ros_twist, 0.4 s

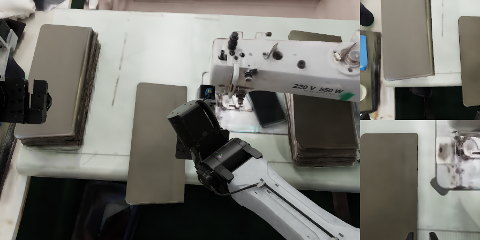R 307 -34 124, 59 12 -80, 3 -99 -13, 15. L 273 274 311, 46 1 -89, -1 -100 -1, 95. Camera 15 -14 822, 42 2 -91, 6 -100 0

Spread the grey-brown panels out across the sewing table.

right_twist: {linear: {x: 0.018, y: -0.003, z: -0.093}, angular: {x: 0.03, y: -0.10, z: 0.17}}
right_gripper: {position: 0.014}
left_twist: {linear: {x: -0.002, y: -0.001, z: -0.003}, angular: {x: -0.01, y: 0.01, z: -0.01}}
left_gripper: {position: 0.095}
